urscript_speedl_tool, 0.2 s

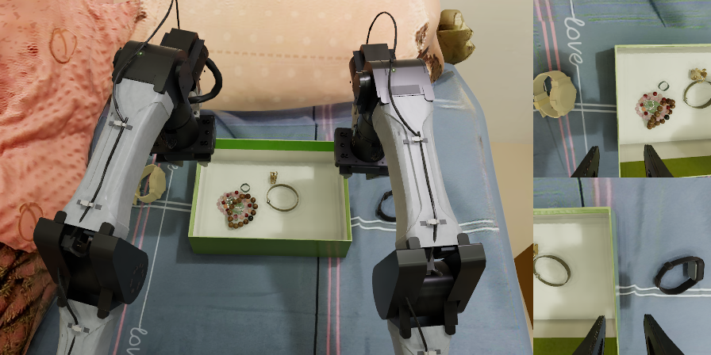R 156 681 421, -1 100 7, 100 2 -4, 36. L -125 667 438, 7 99 9, 100 -7 -3, 40. Camera 794, 0 86 52, 100 0 0

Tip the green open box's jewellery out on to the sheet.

speedl(in_tool([-0.007, 0.001, 0.005, -0.01, -0.02, 0.01]), a=5) # right
rq_move(151) # right
speedl(in_tool([-0.006, -0.001, 0.009, 0.01, -0.02, 0.00]), a=5) # left
rq_move(144) # left
